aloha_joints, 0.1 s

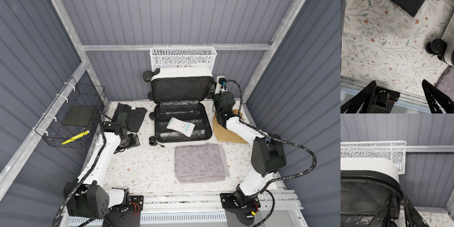R joints 15 101 74 36 10 -1, 542 -197 348, 99 7 14, 7 -100 -1, 24. L joints -7 75 68 -73 -5 -25, 242 292 166, 19 7 -98, 33 -94 0, 92. Camera -120 72 882, 64 -2 -77, -3 -100 1
[-0.114, 1.300, 1.190, -1.282, -0.087, -0.443, 0.99, 0.261, 1.763, 1.283, 0.621, 0.180, -0.023, 0.26]

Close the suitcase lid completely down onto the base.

[-0.114, 1.300, 1.190, -1.282, -0.087, -0.443, 1.00, 0.258, 1.776, 1.258, 0.618, 0.175, -0.030, 0.08]
